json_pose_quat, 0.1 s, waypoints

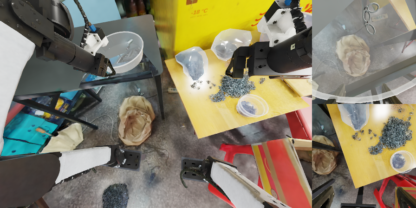R 271 -236 314, 47 2 -88, 2 -100 -1, 93. L 309 223 271, 42 -10 -90, -22 -98 1, 53. Camera 44 -36 548, 43 15 -89, 12 -99 -11
{"right": {"position": [0.271, -0.236, 0.314], "rotation": [0.009, -0.970, -0.010, -0.242], "gripper": 0.093}, "left": {"position": [0.309, 0.223, 0.271], "rotation": [0.029, 0.969, -0.107, 0.219], "gripper": 0.053}}

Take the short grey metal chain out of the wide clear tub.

{"left": {"position": [0.350, 0.212, 0.287], "rotation": [0.018, 0.971, -0.061, 0.232], "gripper": 0.047}}
